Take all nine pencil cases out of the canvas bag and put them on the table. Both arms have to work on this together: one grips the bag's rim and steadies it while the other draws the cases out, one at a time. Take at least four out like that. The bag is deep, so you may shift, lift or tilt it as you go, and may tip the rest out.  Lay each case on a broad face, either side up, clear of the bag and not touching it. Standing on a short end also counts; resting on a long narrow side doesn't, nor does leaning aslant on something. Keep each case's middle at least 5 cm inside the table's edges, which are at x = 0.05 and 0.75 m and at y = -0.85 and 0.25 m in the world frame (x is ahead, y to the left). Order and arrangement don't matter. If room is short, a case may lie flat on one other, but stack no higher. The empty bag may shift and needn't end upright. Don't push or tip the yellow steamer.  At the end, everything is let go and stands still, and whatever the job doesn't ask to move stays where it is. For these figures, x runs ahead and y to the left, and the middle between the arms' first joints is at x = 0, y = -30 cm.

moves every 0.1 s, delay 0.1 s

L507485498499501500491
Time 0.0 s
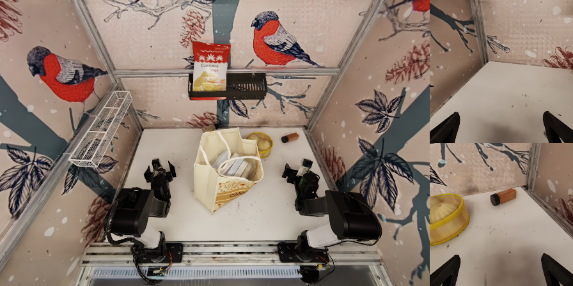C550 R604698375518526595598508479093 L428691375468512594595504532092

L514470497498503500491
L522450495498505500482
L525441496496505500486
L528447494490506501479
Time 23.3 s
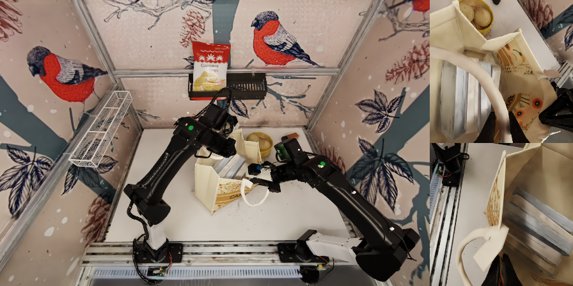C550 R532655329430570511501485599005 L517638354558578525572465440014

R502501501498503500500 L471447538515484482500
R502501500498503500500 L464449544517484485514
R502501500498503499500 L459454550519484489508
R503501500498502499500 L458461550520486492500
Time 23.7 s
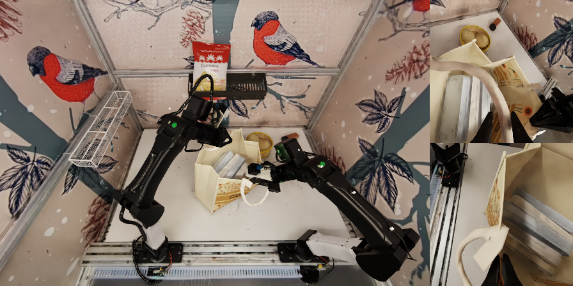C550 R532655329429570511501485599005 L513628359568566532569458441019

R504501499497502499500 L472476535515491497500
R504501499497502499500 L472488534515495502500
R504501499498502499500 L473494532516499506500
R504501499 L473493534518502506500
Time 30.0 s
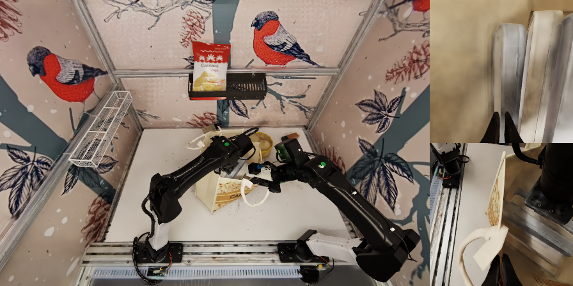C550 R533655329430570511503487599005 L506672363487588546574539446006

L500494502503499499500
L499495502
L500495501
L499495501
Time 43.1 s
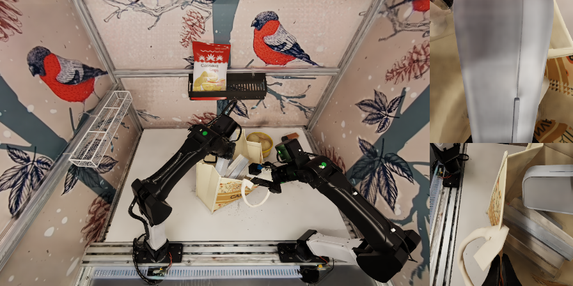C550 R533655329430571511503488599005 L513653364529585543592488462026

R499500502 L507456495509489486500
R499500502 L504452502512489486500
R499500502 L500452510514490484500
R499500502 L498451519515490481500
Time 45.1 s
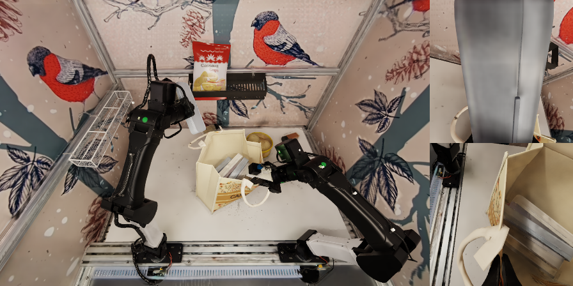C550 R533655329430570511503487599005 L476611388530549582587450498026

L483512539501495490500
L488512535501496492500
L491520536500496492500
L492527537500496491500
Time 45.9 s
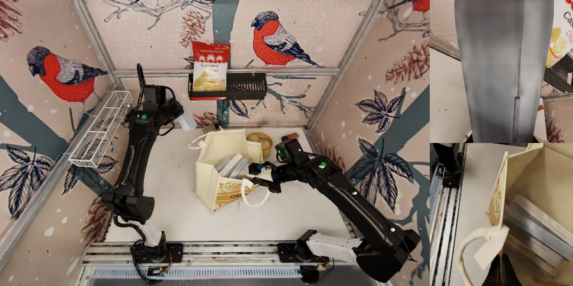C550 R533655329430570511503487599005 L461622401522550583579441515026

L490523532503494491500
L486526532502492490500
L484523533504491489500
L484525534504491489500
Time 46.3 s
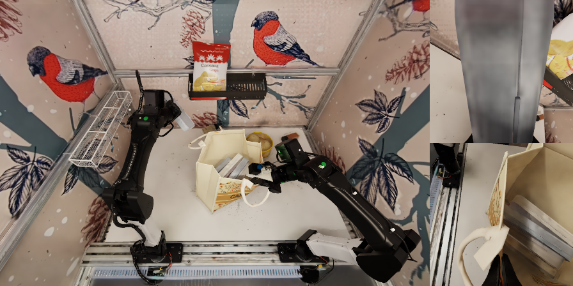C550 R533655329430570511503487599005 L456629406519551584575437521026

L482530534503491489500
L481532535503490489500
L480535536502490489500
L479538537501489489500
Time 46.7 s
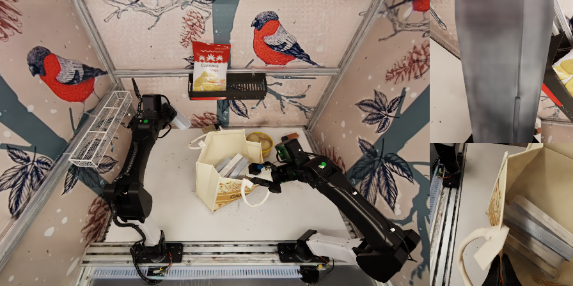C550 R533655329430570511503487599005 L449638412513549586566431529026

L478539537501489489500
L477539535501488489500
L485529528502492491500
L485530528502492492500
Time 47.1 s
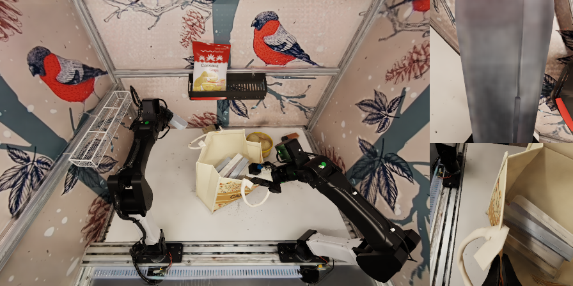C550 R533655329430570511503487599005 L441648420507550586556427538026

L484532529502491491500
L480539532501489490500
L483538528500491492500
L483541527500490492500
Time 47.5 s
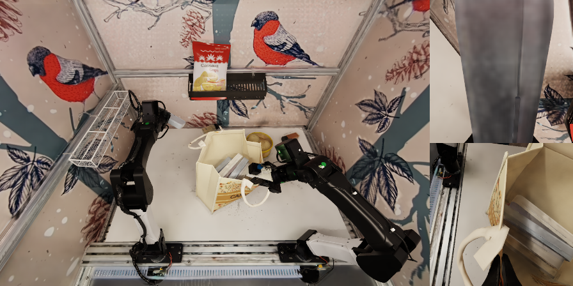C550 R533655329430570511503487599005 L436653424503550587548423542026

L484541528500489491500
L481542531501488490500
L484538527501490492500
L482535528501490492500
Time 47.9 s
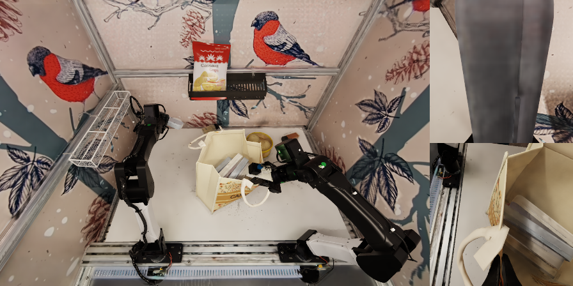C550 R533655329430570511503487599005 L430666431497553585537422551026

L481529530503489492500
L479529534504488491500
L483525528504490493500
L479528526502490492500
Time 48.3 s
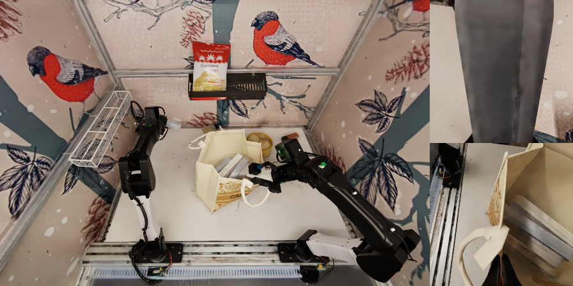C550 R533655329430570511503487599005 L424675437491555583527421556026

L476527526502491492500
L470528530502490491500
L476528523500492492500
L477535520498493492500
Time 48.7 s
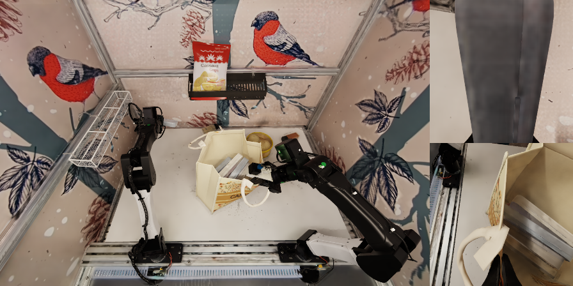C550 R533655329430570511503487599005 L416680443486555583517419556026

L478540518497494492500
L476544520497493492500
L481541515496495493500
L485547512496496493500
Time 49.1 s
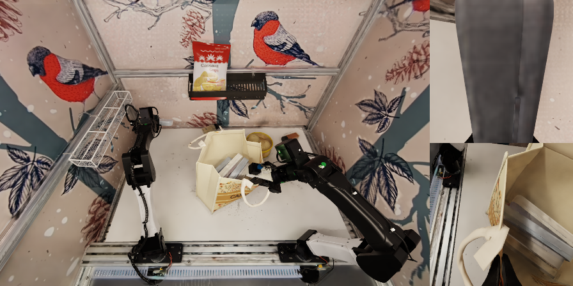C550 R533655329430570511503487599005 L407686448483557581508419558026

L491548510497497494500
L494548511498498494500
L497540510499499495500
L498534510501500496500
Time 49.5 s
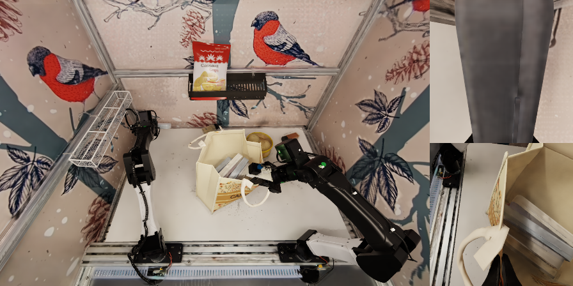C550 R533655329430570511503487599005 L403697449482561577503422563026

L500527510503500497500
L501525510504501497500
L502530509503501497500
L502536506501501497500
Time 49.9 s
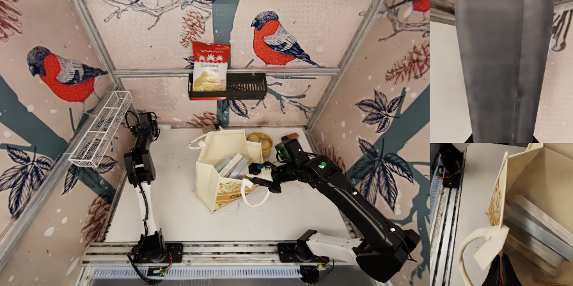C550 R533655329430570511503487599005 L402699451481560578502421561026

L502539505499501497500
L503539504499501497500
L503537504500501497500
L503536504500501497500
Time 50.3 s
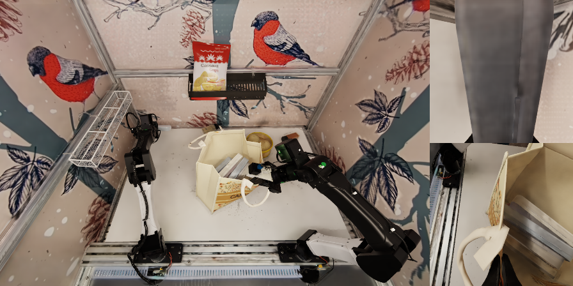C550 R533655329430570511503487599005 L402702451482560578502421561026

L503533504500501497500
L503530504500501497500
L503528503500501497500
L503527503500501497500
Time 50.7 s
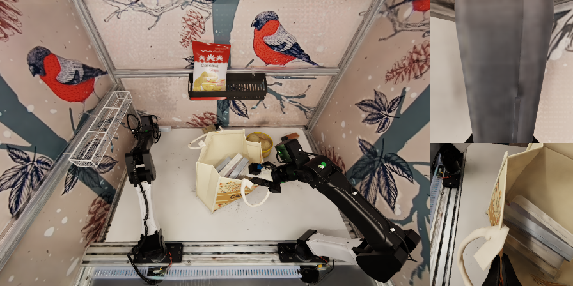C550 R533655329430570511503487599005 L402704451481560578502421561026

L504527502499501497500
L503527502499501497500
L503527502499501497500
L503527503499501497500
L503527502499501497500
L504527502499501497500
L504527503499501497500
L503527502499501497500
L503527503499501497500
L503527502499501497500
L503527503499501497500
L504527503499501497500
L503527502499501497500
L503527502499501497500
L503527502499501497500
L504527502499501497500
L503527502499501497500
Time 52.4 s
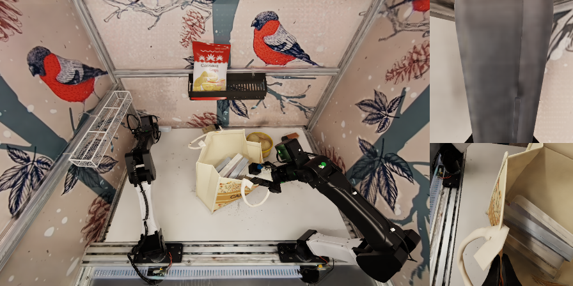C550 R533655329430570511503487599005 L402704451481560578502421561026

L503525502499501497500
L503520502
L502517502
L502516502
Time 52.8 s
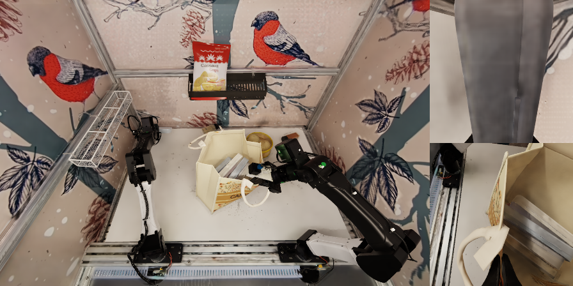C550 R533655329430570511503487599005 L402707451482560578501421562026

L502516502
L502517501
L502517502
L510502499
L518487496499500499500
L528468492
L533446488499500501500
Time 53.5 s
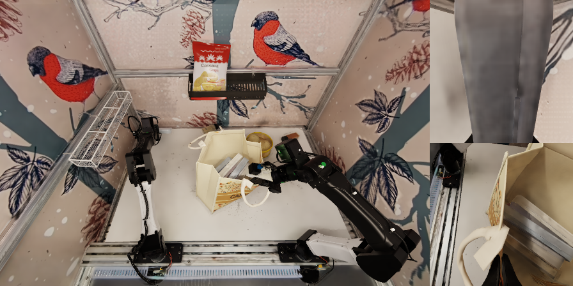C550 R533655329430570511503487599005 L403708450482562577500422563026

L541422487502502503500
L531431492504501503500
L528435489502501502500
L527444484499501503514
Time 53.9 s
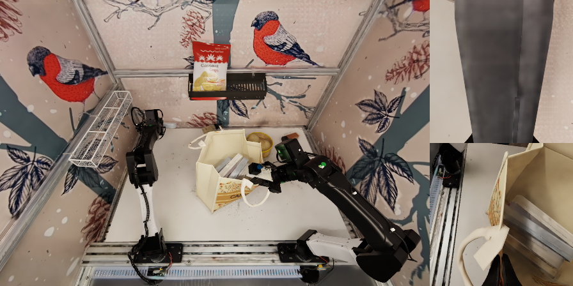C550 R533655329430570511503487599005 L414690448483560578504421562026

L529443478497502503500
L532432472499504505506
L536420470501508506500
L527439477501507506504
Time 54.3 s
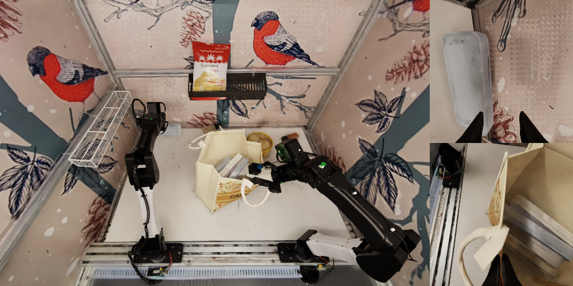C550 R533655329430570511503487599005 L421675442484561577508423563038

L526451474499509507505
L527465468495511509500
L535468460493516512500
L541461454495520514500
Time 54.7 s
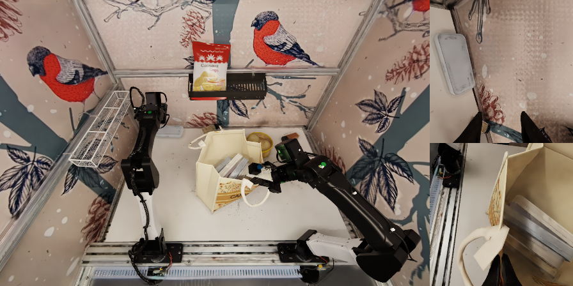C550 R533655329430570511503487599005 L429655435487557581518421558041

L543465455497522515500
L540475459497522514500
L533490467496519513500
L533500471494519513500
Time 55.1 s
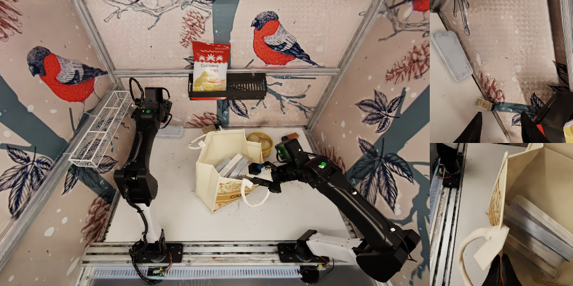C550 R533655329430570511503487599005 L440638422495553585538423551041

L535502470494520514500
L532502473495518512500
L534498471497519513500
L534496470498520514500
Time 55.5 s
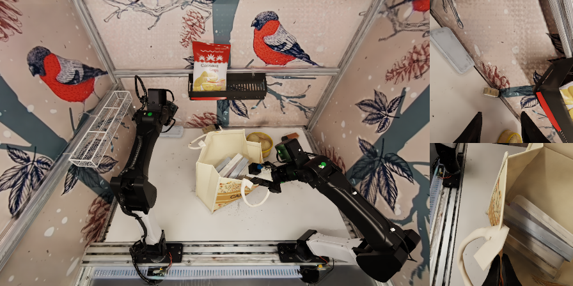C550 R533655329430570511503487599005 L448637415501555584553429546041

L530500474497518512500
L533501474497519513500
L534503472497520514500
L530507477496517512500
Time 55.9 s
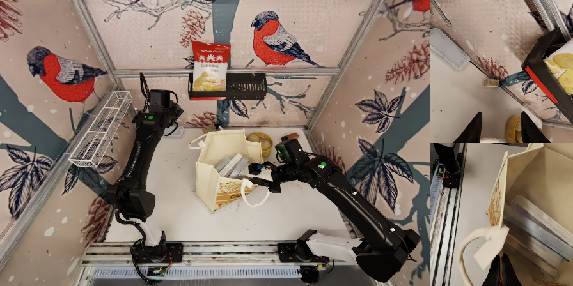C550 R533655329430570511503487599005 L456632408508553584567435535041

L532506474496519514500
L533505473497520515500
L528506477497516513500
L531506474497518513500
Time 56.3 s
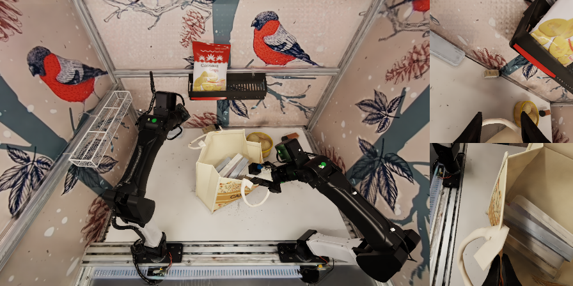C550 R533655329430570511503488599005 L466631400516555582581445521041

L532507473496519515500
L526509479496516513500
L529508477496517514500
L530504475497518516500
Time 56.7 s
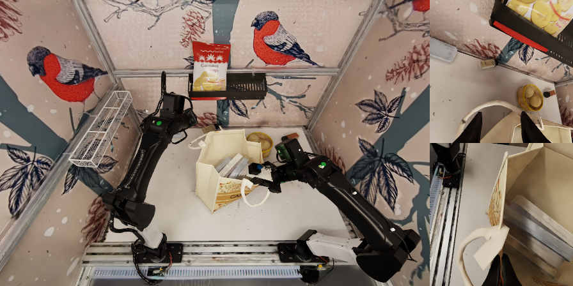C550 R533655329430570511503488599005 L474631394522558578588454509041

L535502471497521518500
L539504470497523519500
L536512472495522521500
L535521475493522522500
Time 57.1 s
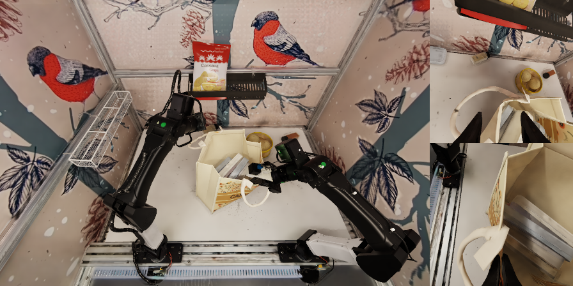C550 R533655329430570511503488599005 L486628385530561574594468488041

L535529477491521523500
L534534476490521524500
L532538475489520525500
L530540474488520525500
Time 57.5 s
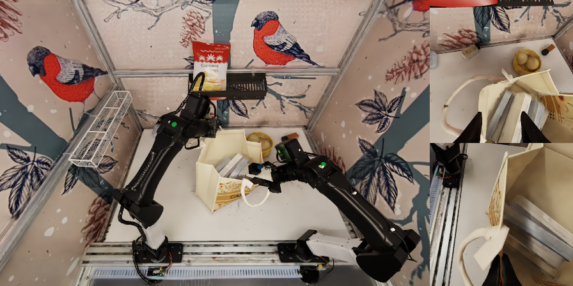C550 R533655329430570511503488599005 L497631377533569565594484469041

L527544475488519524500
L524549475487518524500
L515542480489513520500
L513542482489512518500
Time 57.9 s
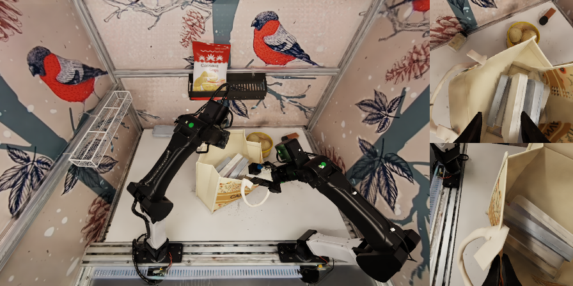C550 R533655329430570511503488599005 L506639371530579554589497454041

L511543482490511518500
L511542482490511517500
L511550480489511518500
L509554482488510518500
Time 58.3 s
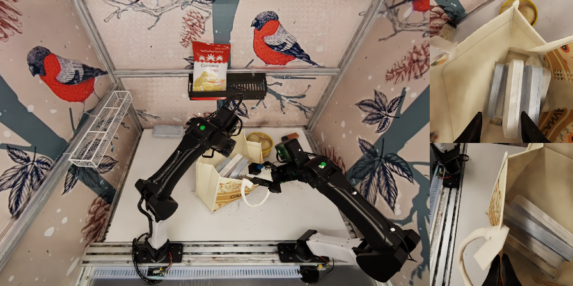C550 R533655329430570511503488599005 L511648365524586545582506443041

L506553483488509517500
L505546486490507515500
L502540487492506513500
L501535489493505511500
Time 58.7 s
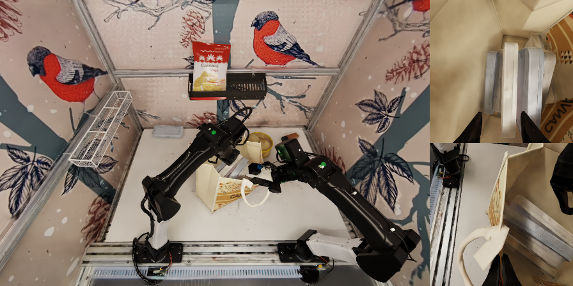C550 R533655329430570511503488599005 L513658361518591537577511437041

L501531490493505510500
L502524493495504508500
L502523493495504507500
L502526492495503508500
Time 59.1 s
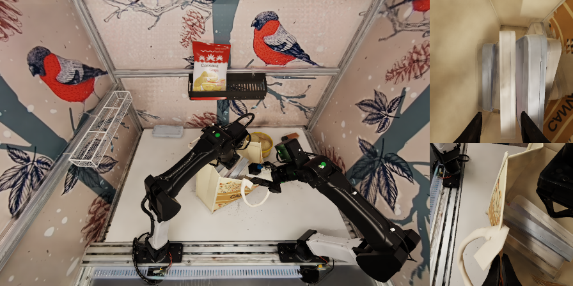C550 R533655329430570511503488599005 L513663359513593533574513434041

L502527492494503508500
L502525492495503507500
L502523494495503507500
L501521494495503506500
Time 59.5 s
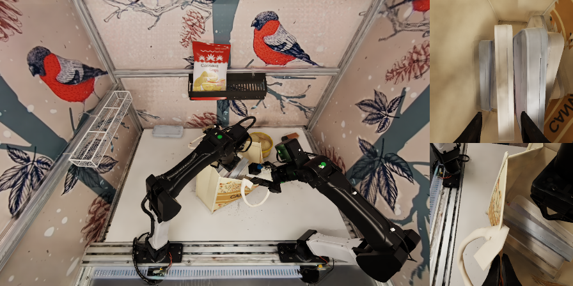C550 R533655329430570511503488599005 L513666358511594531573514433041

L501517495496502505500
L501516495496502505500
L501516495496502505500
L501516495496502505500
